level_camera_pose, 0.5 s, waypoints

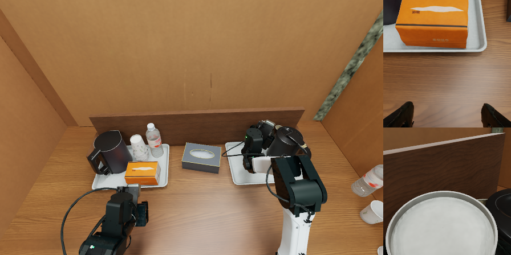R 334 640 588, 62 9 78, 78 8 -62, 60. L -208 667 255, -2 70 71, 100 0 3, 54. Camera 820, -1 73 69, 100 2 0
R583660397562509578578508438060 L448667314498570571600500503054

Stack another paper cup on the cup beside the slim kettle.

R583664396562512578578503438049
